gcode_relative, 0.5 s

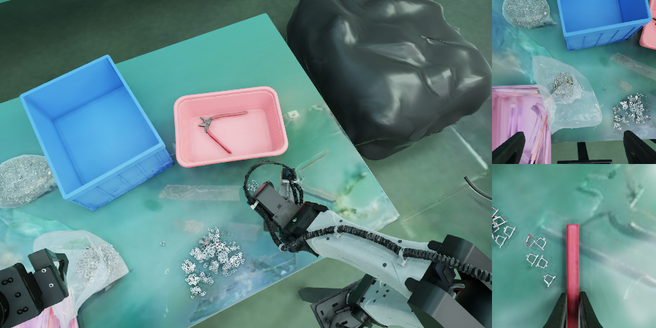R 261 -162 15, 35 -16 -92, -45 -89 -2, 12. L 277 269 314, 47 -2 -88, -2 -100 2, 94. Camera 140 -11 749, 35 -15 -92, -41 -91 0

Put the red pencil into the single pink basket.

T1 G91 G1 X10.2 Y-0.5 Z44.4 A0.3 B0.4 C2.2 S0.0
